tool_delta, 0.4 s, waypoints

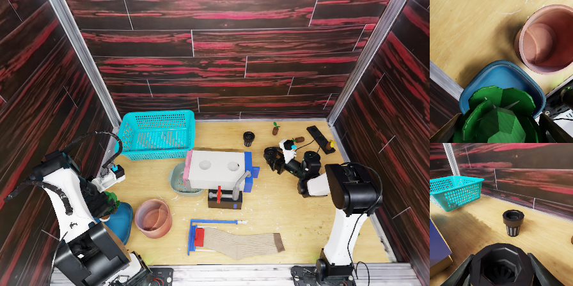R 233 781 575, -68 13 72, 73 7 68, 57. L -366 692 313, 13 98 15, 73 0 -68, 85. Camera 882, -1 78 63, 100 1 0

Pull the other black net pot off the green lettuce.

R499551538496508492459 L493505503489504507459
